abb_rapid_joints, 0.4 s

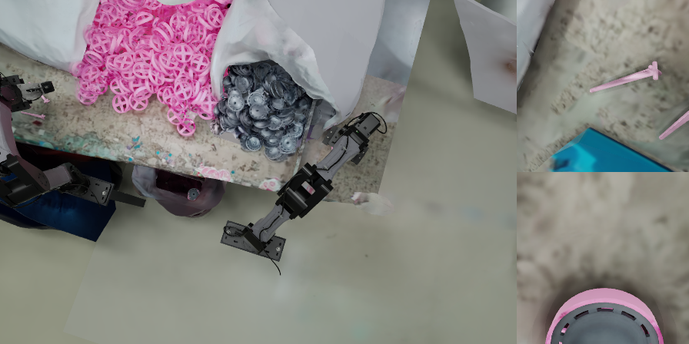R joints -27 122 93 -50 -2 -11, 402 -508 33, 18 -5 -98, -28 -96 -1, 92. L joints 44 73 60 -47 2 101, 227 527 157, 37 32 -88, -75 -45 -48, 28. Camera 17 -303 1351, 16 3 -99, 30 -95 1
T_ROB_R: MoveAbsJ [-27.2,121.8,93.2,-50.3,-1.8,-11.1], vmax, fine, tool0;
T_ROB_R: g_MoveTo 91.6;
T_ROB_L: MoveAbsJ [43.7,73.1,59.9,-47.3,1.8,101.1], vmax, fine, tool0;
T_ROB_L: g_MoveTo 28.4;

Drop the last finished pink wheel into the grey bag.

T_ROB_R: MoveAbsJ [-27.3,123.0,89.9,-45.4,-1.7,-11.2], vmax, fine, tool0;
T_ROB_R: g_MoveTo 91.8;
T_ROB_L: g_MoveTo 28.5;
